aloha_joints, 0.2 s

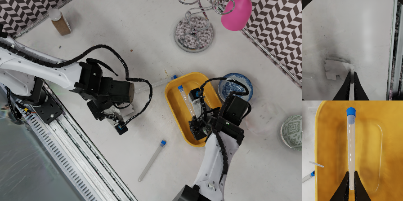R joints 19 112 77 -43 -22 -53, 361 -117 53, 5 41 -91, 96 -26 -6, 12. L joints -48 88 50 -44 11 49, 157 83 44, -7 -22 -97, -99 13 5, 8. Camera 148 -133 900, 16 19 -97, 76 -65 0
[-0.837, 1.541, 0.867, -0.771, 0.189, 0.847, 0.09, 0.324, 1.950, 1.338, -0.749, -0.383, -0.930, 0.13]

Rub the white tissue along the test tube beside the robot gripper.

[-0.853, 1.505, 0.823, -0.701, 0.190, 0.816, 0.03, 0.318, 1.974, 1.292, -0.689, -0.274, -0.922, 0.00]
